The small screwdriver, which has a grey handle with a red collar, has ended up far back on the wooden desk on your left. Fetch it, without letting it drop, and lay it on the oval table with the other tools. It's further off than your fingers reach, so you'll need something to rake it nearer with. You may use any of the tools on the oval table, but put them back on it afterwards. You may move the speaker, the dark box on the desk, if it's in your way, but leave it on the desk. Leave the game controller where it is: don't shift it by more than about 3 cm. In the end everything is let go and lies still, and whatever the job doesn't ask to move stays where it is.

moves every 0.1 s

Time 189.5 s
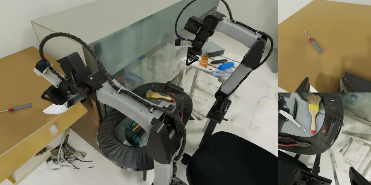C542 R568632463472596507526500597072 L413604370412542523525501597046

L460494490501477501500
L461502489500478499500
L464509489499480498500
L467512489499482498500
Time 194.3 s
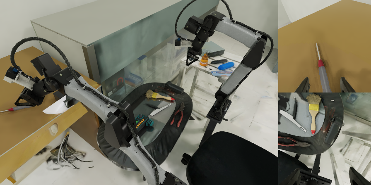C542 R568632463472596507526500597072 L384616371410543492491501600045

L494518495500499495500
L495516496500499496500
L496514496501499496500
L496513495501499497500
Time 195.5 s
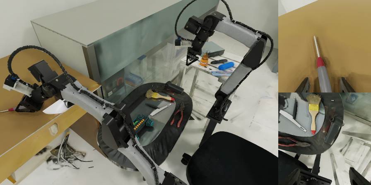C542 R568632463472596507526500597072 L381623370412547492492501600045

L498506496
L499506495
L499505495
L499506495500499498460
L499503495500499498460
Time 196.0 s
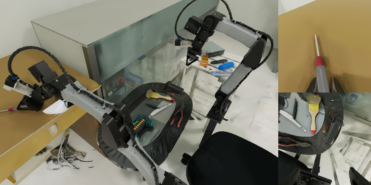C542 R568632463472596507526500597072 L381624371412547493492501600019

L499503495500499498477
L499504495500499498487
L499504495500499498487
L499504494500499498487
L499504494
L499504494
L499504494
L500504495
L500504495
L500504495
L500504495
L500504495
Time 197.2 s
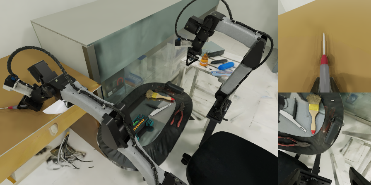C542 R568632463472596507526500597072 L381624370412548493492500600015

L500504495
L500503496
L500502498
L500502499
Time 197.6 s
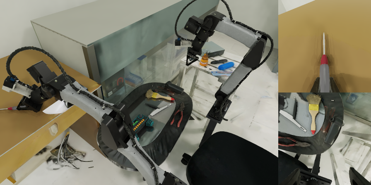C542 R568632463472596507526500597072 L381624370413548492491500600015

L500502499
L500502499
L500502499
L499502499
L500502499
L500502499
L500502499
L500502499
L500502499
L500502499
L500502499
L500502499
L500502499
L501493500499500502490
L503484500499500504490
L511468498499501506490
L519451497499502508490
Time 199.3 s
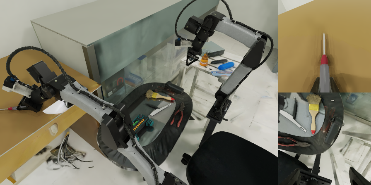C542 R568632463472596507526500597072 L381624369413548492492501600015

L536437494500507507490
L551425490501510506490
L545436493501510505490
L544450498501512505490
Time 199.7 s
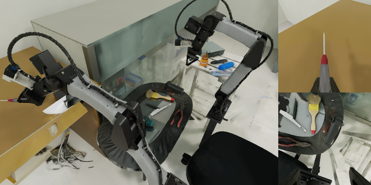C542 R568632463472596507526500597072 L392607365410544498497499600015

L543474502500515502490
L541490505498516499490
L543485506500519502490
L546477507503520506490
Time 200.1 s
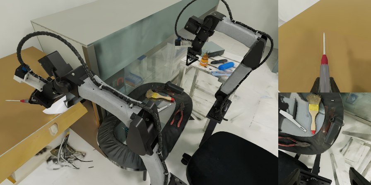C542 R568632463472596507526500597072 L404609363414550508510502599015

L545476506503520507490
L545471507504520508490
L544473508504521508490
L544480507503521506490
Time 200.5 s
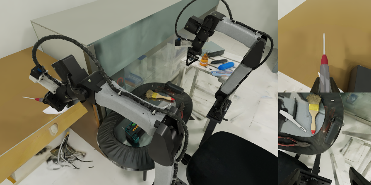C542 R568632463472596507526500597072 L418607362416549523527500596015

L546482507502522505490
L547481506502523505490
L545483506502522505490
L547487507501522504490
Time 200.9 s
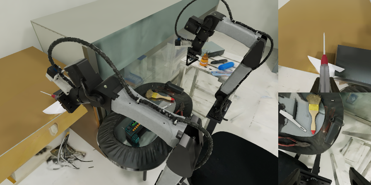C542 R568632463472596507526500597072 L431605363422548540545499589015

L548491507501523503490
L545495506500521502490
L547500507500521502490
L548503508500522503490
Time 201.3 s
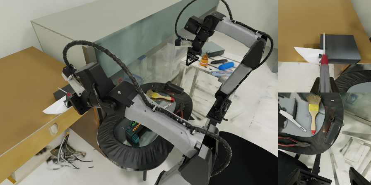C542 R568632463472596507526500597072 L444606364431548554561499579015

L547505509500521502490
L547505511501522503490
L548507513501522503490
L549510514501522503490
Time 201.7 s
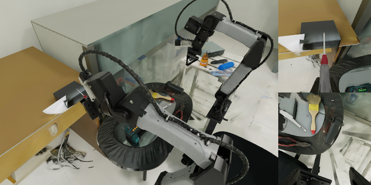C542 R568632463472596507526500597072 L456611365442549565574498568015

L549511515501522504490
L547512514502522504490
L547514514502522504490
L533506512503517505490
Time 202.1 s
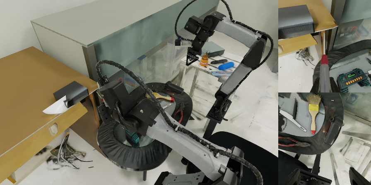C542 R568632463472596507526500597072 L469619368455551573585497553015

L532505512504517505490
L533508512504517506490
L540515513504519505490
L532507510504516505490
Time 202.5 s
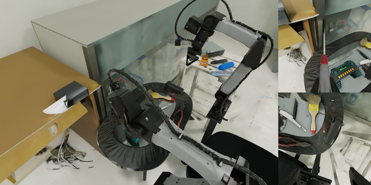C542 R568632463472596507526500597072 L479626370466552579591497541015

L530507510505515506490
L531510510505516506490
L538519511504518505490
L529510509504515505490
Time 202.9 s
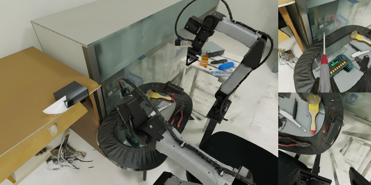C542 R568632463472596507526500597072 L488634371477552582596496529015

L527509510505515505490
L529511511505515505490
L535519513505517505490
L528511510505514504490
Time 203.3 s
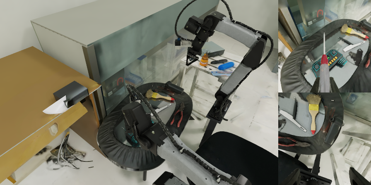C542 R568632463472596507526500597072 L496642374488552584599496517015

L526510512505514505490
L527510514506515505490
L533518515505517504490
L525511512505513504490
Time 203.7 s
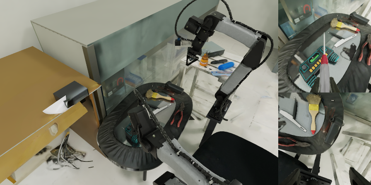C542 R568632463472596507526500597072 L504651376499553585600496504015

L525509513506513504490
L527511515507515504490
L532520515506517504490
L525512512505513503490
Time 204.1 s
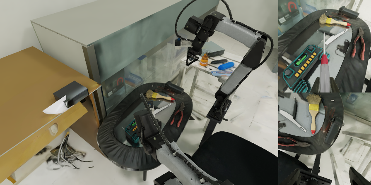C542 R568632463472596507526500597072 L512659379509553584600496492015

L523510515506513504490
L523512517507513503490
L528520519507515503490
L522513515507512503490
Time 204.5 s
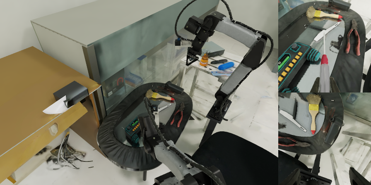C542 R568632463472596507526500597072 L519669382519556581598494481015

L519511514509512503490
L518511515511511504490
L521521513509512503490
L518523512508511503490
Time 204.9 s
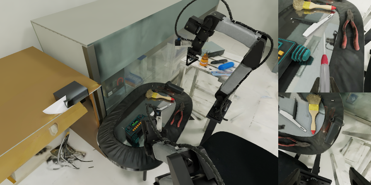C542 R568632463472596507526500597072 L524680384525557578596494473015

L511516514511509503490
L507506515512508503490
L507502514513507503490
L507498514513506503490
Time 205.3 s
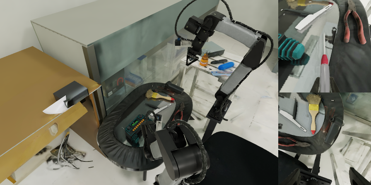C542 R568632463472596507526500597072 L525689386528556578595494470015

L507498511511506503490
L507497509510506503490
L507495508509505502490
L507497505508505502490
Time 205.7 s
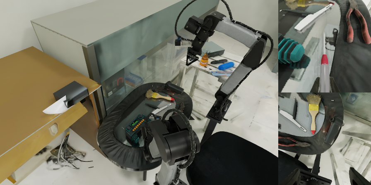C542 R568632463472596507526500597072 L525692388528554580595496469015

L507497503507505502490
L508498503506505501490
L507498503506505501490
L507498502506505501490
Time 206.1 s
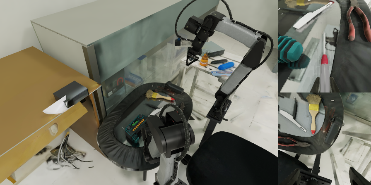C542 R568632463472596507526500597072 L525694388528552580595497469015

L507495501505504501490
L507495500504504501490
L507495500504504501490
L507495500504504501490
